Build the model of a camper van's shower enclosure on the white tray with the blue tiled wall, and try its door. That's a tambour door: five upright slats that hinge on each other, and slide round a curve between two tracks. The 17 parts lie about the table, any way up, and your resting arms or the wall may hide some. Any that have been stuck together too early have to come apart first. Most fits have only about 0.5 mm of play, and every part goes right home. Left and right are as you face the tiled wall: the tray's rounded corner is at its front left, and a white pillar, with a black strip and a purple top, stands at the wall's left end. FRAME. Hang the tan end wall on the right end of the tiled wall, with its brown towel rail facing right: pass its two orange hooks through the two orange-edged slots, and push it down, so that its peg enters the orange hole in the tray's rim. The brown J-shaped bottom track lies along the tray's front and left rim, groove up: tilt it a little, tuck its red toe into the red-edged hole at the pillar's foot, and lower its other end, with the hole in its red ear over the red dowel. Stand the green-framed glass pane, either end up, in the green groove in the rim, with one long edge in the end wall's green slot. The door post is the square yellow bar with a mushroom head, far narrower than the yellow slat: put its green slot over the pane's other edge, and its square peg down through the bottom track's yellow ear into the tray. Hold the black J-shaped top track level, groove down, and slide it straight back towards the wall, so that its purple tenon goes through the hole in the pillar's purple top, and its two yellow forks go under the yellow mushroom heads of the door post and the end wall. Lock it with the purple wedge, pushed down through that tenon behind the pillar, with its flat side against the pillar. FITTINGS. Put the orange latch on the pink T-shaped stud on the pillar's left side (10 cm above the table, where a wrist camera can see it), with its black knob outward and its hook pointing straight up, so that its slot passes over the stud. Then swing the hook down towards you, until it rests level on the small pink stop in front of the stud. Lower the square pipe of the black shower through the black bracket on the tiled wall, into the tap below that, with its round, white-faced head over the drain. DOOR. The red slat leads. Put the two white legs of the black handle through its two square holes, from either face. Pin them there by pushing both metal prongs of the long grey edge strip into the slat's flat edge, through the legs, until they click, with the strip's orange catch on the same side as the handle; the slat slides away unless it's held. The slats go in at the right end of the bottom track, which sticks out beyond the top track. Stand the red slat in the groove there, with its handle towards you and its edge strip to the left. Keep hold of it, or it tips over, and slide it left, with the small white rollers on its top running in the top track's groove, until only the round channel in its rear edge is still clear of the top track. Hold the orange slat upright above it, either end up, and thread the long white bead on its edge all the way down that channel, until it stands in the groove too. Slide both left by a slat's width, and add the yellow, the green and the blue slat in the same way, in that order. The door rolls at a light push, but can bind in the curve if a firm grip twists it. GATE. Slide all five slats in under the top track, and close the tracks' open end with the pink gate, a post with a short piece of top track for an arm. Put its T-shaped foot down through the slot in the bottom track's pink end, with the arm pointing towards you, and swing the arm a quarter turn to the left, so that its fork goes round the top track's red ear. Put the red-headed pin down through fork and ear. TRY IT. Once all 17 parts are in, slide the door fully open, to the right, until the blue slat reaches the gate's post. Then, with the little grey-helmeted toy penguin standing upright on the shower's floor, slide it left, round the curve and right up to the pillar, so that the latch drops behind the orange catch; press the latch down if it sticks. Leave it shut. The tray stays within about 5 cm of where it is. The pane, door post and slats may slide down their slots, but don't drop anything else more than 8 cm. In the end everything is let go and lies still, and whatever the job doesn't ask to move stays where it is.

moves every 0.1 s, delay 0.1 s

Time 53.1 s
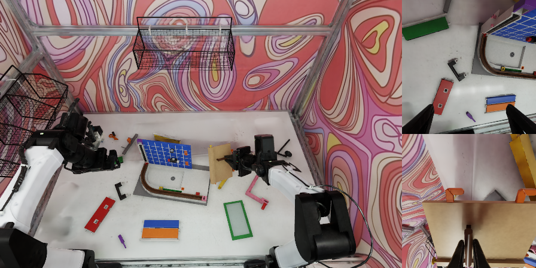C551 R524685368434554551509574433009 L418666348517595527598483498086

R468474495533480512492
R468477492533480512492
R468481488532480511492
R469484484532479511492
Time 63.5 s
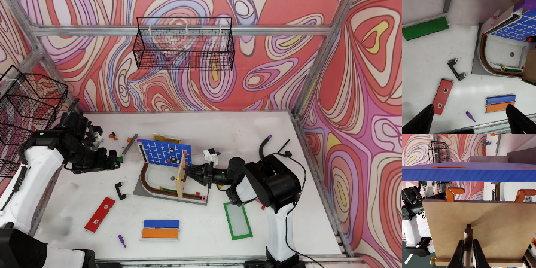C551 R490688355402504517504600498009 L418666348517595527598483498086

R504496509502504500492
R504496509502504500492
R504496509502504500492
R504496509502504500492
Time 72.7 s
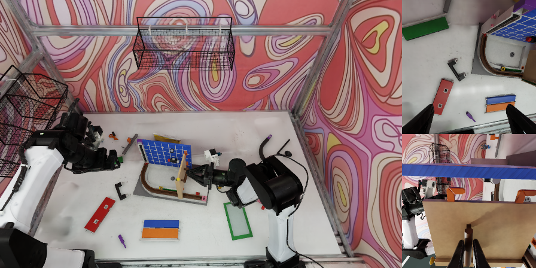C551 R491687354402504520504600500009 L418666348517595527598483498086

R502491506
R502493509
R502493512
R503493513
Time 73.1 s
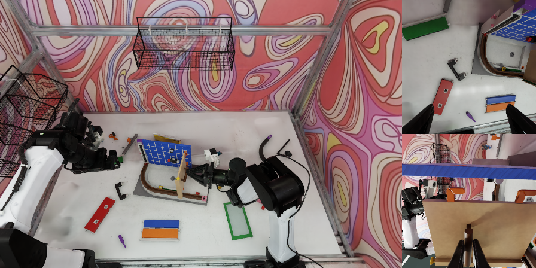C551 R490686354402505520505600499009 L418666348517595527598483498086

R503492512
R503492511
R503492511
R503492511
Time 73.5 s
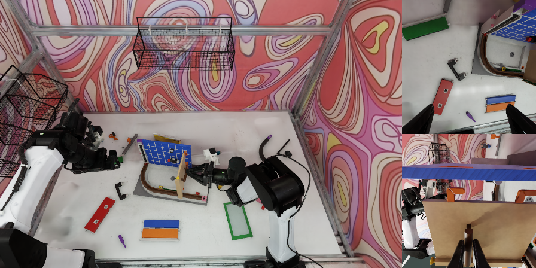C551 R490686355402505519505600499009 L418666348517595527598483498086

R503492511
R504492511
R504492511
R504492511
R504492511
R503492511
R503492511
R504492511
R504492511
R504493514502502501492
R505493516503502502492
R506493519503502502492
R506493521503502502492
R506493521504503502492
R506493520504503502492
R507493519504504502492
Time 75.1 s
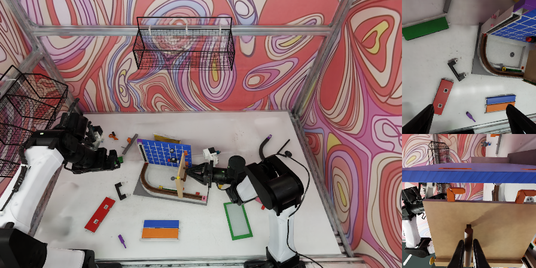C551 R490687355402505517505600498009 L418666348517595527598483498086

R507493519504504502492
R507493519505504502492
R507493519505504502492
R507493519505504502492
R507492519505505502492
R507493519505505502492
R507493519505505502492
R507492519505505502492
R507493519505505502492
R507493519505505502492
R500500500500500500492
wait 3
R502501504501502500492
R503501507503503501492
R504501509504504501492
R503501508504504501492
R503501509503504501492
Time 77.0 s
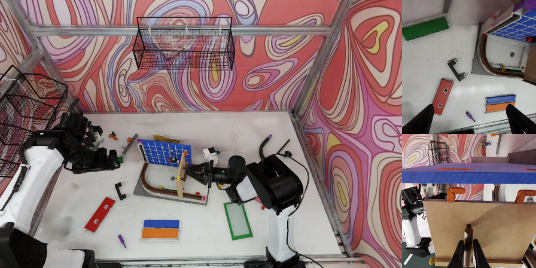C551 R490687355402504517504600498009 L418666348517595527598483498086

R503501509503504501492
R503501509503504501492
R503501509503504501492
R503501509503504501492
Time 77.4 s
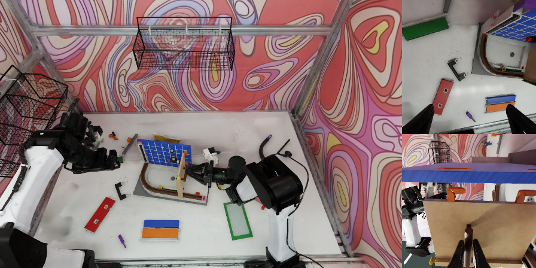C551 R490687355402504517504600498009 L418666348517595527598483498086

R503501509502504501492
R503501509502504500492
R503501509502504500492
R503501509502504500492
R503501510502504500492
R503501509502504500492
R503501509502504500492
R503501511502504501492
R503501512502504501492
R504500513502504501492
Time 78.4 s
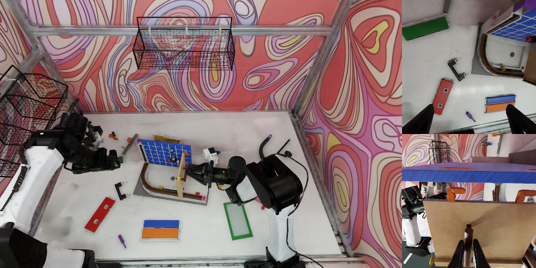C551 R490687355402504517504600499009 L418666348517595527598483498086

R504500513502504501492
R504499513502504501492
R505498514502504501492
R506499514502504501492
R506499514502504501492
R506500515502504501492
R506500516502504501492
R504500515502504501492
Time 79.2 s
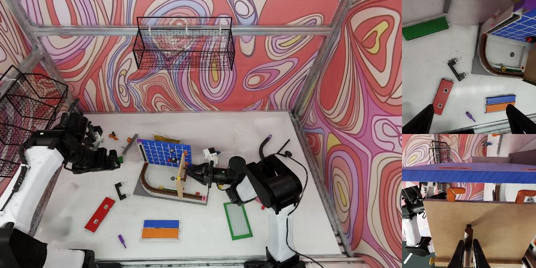C551 R490687355402504517503600498009 L418666348517595527598483498086

R503499515502504500492
R504499517502504500492
R505499520502504500492
R505499520502504500492
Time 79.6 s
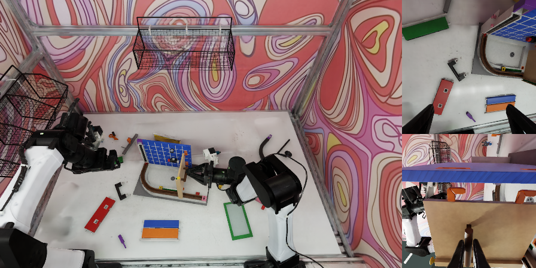C551 R490687355402504517504600498009 L418666348517595527598483498086

R504499520503504500492
R505499519503505501492
R505499519503505501492
R505498519503505501492
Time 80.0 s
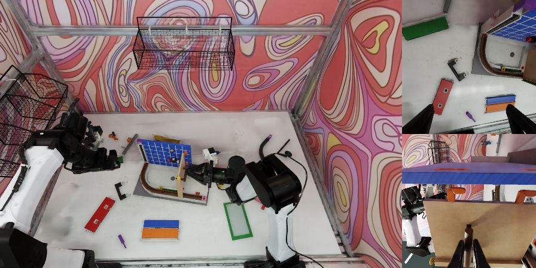C551 R490687355401504516504600497009 L418666348517595527598483498086

R505498519504505501492
R505497519504505501492
R505497519504505501492
R505497518504505501492
R505497518504505501492
R505497518504505501492
R505497518504505501492
R505497518504505501492
R505497516504505501492
R505497513504506501492
R504497509504505501492
R502498505504505501492
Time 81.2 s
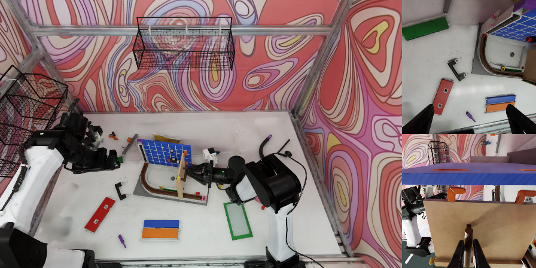C551 R490687355401504516504600497009 L418666348517595527598483498086

R502498501504505501492
R501499499503505501492
R500499500503504500492
R499498501502503500492
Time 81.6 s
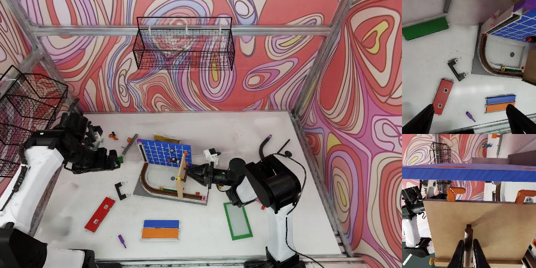C551 R491687354402503519503600500009 L418666348517595527598483498086

R499499502
R500499505
R501498508
R502498511
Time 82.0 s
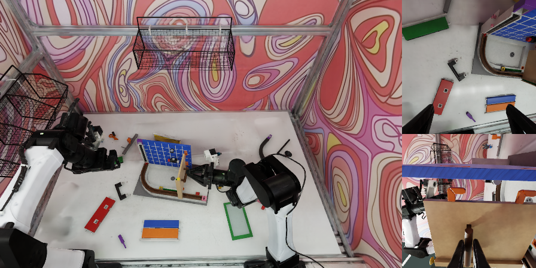C551 R490687354402503519503600500009 L418666348517595527598483498086

R503498512
R502498512
R502498512
R502498512
R502498512
R502498512
R502498512
R502498512
R502498512
R502498512
R502498512
R502498512
R503498512
R503498512
R504496515502503500492
R506495519502503500492
R506494521502504500492
R507494523503504500492
R508494523503505500492
R508494523503505500492
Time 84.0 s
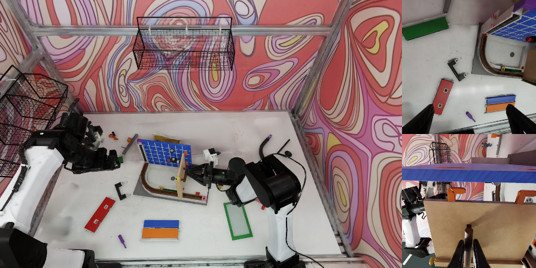C551 R490687355402504517503600499009 L418666348517595527598483498086

R510494522504506500492
R511493522504506500492
R510492522504506500492
R508491521504506501492
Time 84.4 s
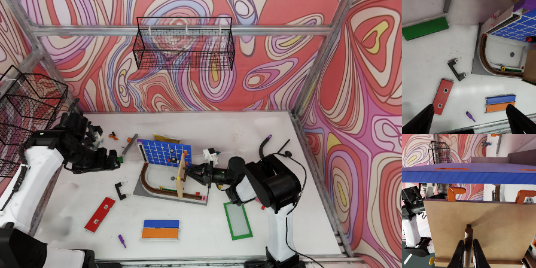C551 R490687355402504517504600498009 L418666348517595527598483498086

R507491521504506501492
R507492522504506501492
R508493523504506501492
R509494524504507501492
R510494524504507501492
R511495524504507501492
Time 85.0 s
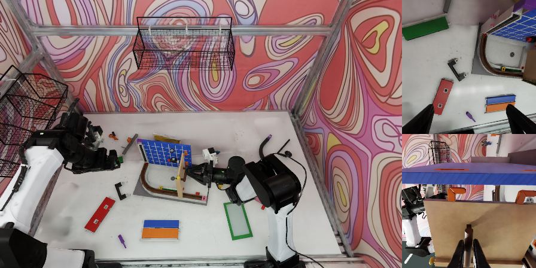C551 R490687355401504517504600498009 L418666348517595527598483498086

R512494523504507500492
R512493523505507500492
R511492523505506500492
R510491523505506500492
R508493524505506501492
R507495526505507501492
R507495526505507501492
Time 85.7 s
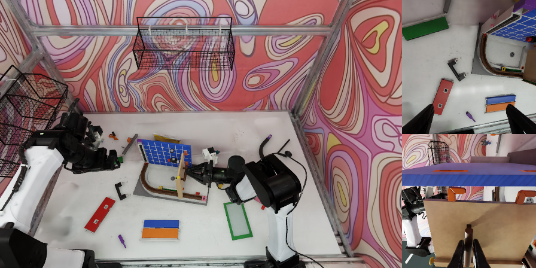C551 R490687355401504516504600497009 L418666348517595527598483498086

R507495526505507501492
R507495526505507501492
R507495526505508501492
R508495526505508501492
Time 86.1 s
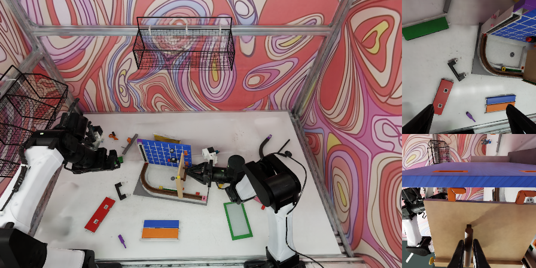C551 R490687356401504515504600497009 L418666348517595527598483498086

R508495526506508501492
R508495525506508501492
R508495525505508501492
R508495525506508501492
R508495525506508501492
R508495525506508501492
R508495525506508501492
R508495525506508501492
R508495525505508501492
R500500500500500500492
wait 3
R502499499503504500492
R504499498505508501492
R503499498505507501492
R503497500504505501492
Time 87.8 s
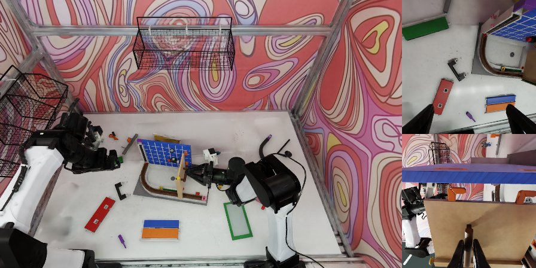C551 R490688354402503520503600500009 L418666348517595527598483498086

R501498502
R501498502
R501498502
R501498502
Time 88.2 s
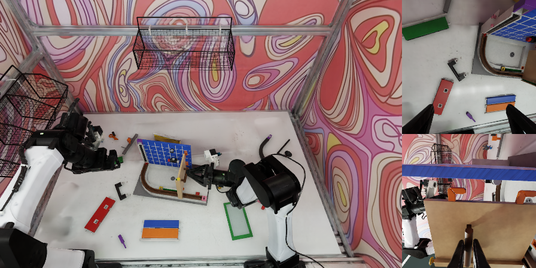C551 R491687354402503521503600501009 L418666348517595527598483498086

R500498502
R500498503
R500498503
R500498503
R500498503
R500498503
R500498503
R500493503
R500487502
R500483502
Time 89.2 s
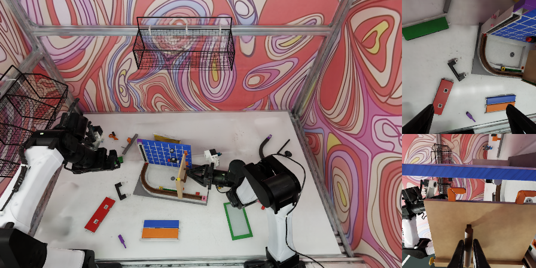C551 R491686354402502521503600501009 L418666348517595527598483498086

R500480502
R500486503
R498496495496496499492
R498498495496495499492
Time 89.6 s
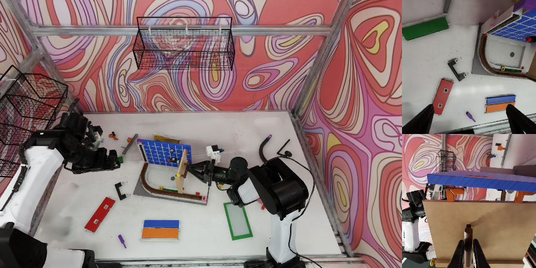C551 R491682356403502526503600504009 L418666348517595527598483498086

R498498495496495500492
R498498495496495500492
R498498495496495500492
R498498495496495500492
